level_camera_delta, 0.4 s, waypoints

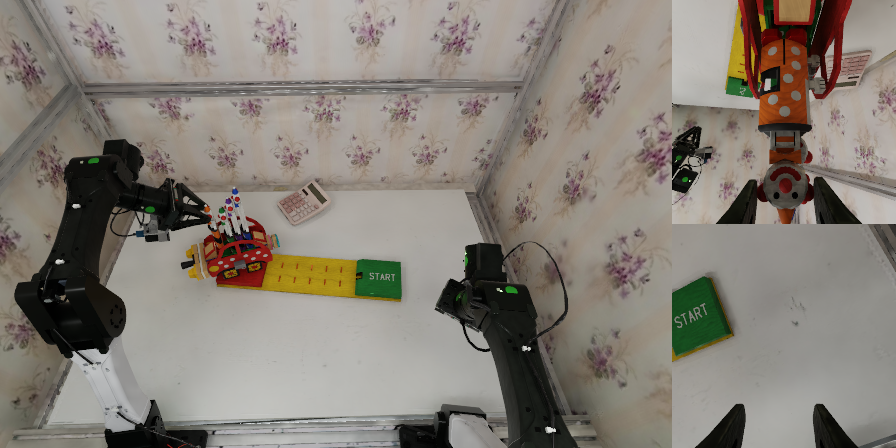R 267 716 368, 5 91 42, 88 16 -45, 50. L -294 604 541, 71 65 28, -35 -2 94, 40. Camera 878, 1 76 65, 100 -1 0

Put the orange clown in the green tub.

R500500500500500500501 L502514509499502500460
